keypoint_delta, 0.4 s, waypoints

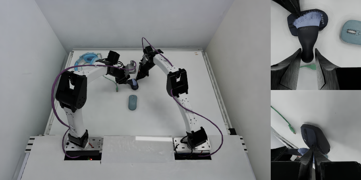R 6 816 548, -61 78 -10, 79 59 -18, 0. L -64 775 504, 65 75 14, 14 5 -99, 25. Camera 856, 0 87 49, 100 0 0

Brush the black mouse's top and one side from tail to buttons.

R499522496516514494518511494 L487504516493501524500504473
